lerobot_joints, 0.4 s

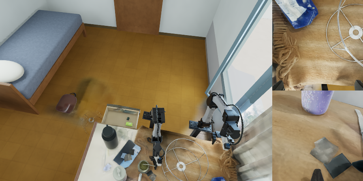R joints 12 116 43 49 4 -11, 475 -138 38, 90 13 -41, 23 -95 20, 0. L joints 13 76 97 -84 6 12, 271 275 305, 47 0 -88, 0 -100 -1, 93. Camera 787 -227 1500, -58 -13 -81, -22 97 0
{"right_j1.pos": 12.4, "right_j2.pos": 115.7, "right_j3.pos": 42.7, "right_j4.pos": 48.9, "right_j5.pos": 3.8, "right_j6.pos": -10.9, "right_grip.pos": 0, "left_j1.pos": 13.1, "left_j2.pos": 75.8, "left_j3.pos": 97.3, "left_j4.pos": -83.8, "left_j5.pos": 5.8, "left_j6.pos": 11.8, "left_grip.pos": 100}

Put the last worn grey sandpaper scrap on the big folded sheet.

{"right_j1.pos": 12.9, "right_j2.pos": 120.1, "right_j3.pos": 53.3, "right_j4.pos": 37.6, "right_j5.pos": 6.5, "right_j6.pos": -11.2, "right_grip.pos": 0, "left_j1.pos": 13.1, "left_j2.pos": 75.8, "left_j3.pos": 97.3, "left_j4.pos": -83.8, "left_j5.pos": 5.8, "left_j6.pos": 11.8, "left_grip.pos": 100}
